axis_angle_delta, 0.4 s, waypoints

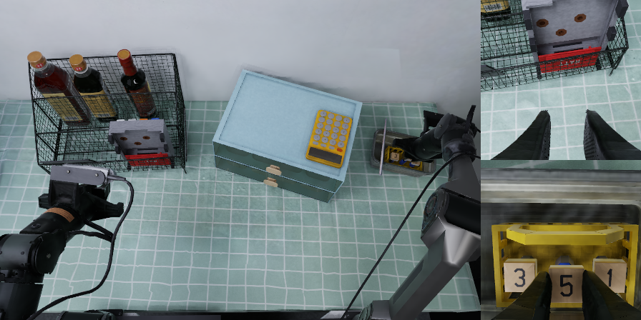R 431 -473 59, 19 -3 -98, -23 -97 -2, 19. L 246 265 281, 70 -9 -71, -12 -99 0, 18. Camera -1 1 937, 43 -1 -90, 0 -100 1

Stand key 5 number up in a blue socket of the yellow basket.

right position: -0.2 0.1 -1.1; rotation: 0.45 0.89 0.10 1.3; gripper: 0.7
left position: 0.0 0.0 0.0; gripper: 1.9
